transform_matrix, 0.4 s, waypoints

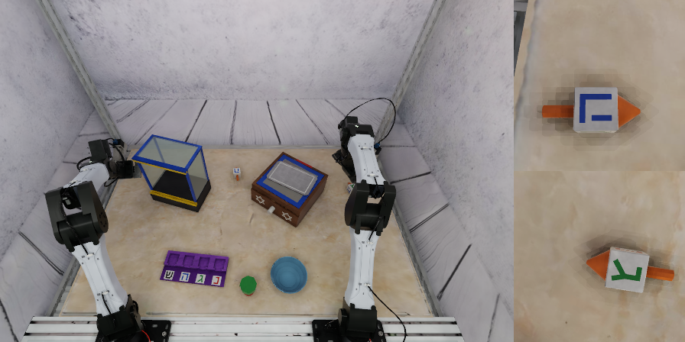R 507 -393 114, 17 -28 -95, -92 -38 -6, 92. L 552 463 78, 66 3 -75, 7 -100 2, 92. Camera -141 -46 879, 65 0 -76, 0 -100 0
right matrix: 0.342 -0.924 0.171 0.507 -0.883 -0.378 -0.278 -0.393 0.321 -0.056 -0.945 0.114; gripper: 0.092
left matrix: 0.748 0.071 0.660 0.552 0.069 -0.997 0.029 0.463 0.660 0.024 -0.751 0.078; gripper: 0.092

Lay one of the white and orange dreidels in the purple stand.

right matrix: 0.284 -0.953 0.109 0.499 -0.895 -0.304 -0.326 -0.405 0.344 -0.005 -0.939 0.088
left matrix: 0.760 0.068 0.647 0.552 0.049 -0.998 0.047 0.467 0.648 -0.004 -0.761 0.076
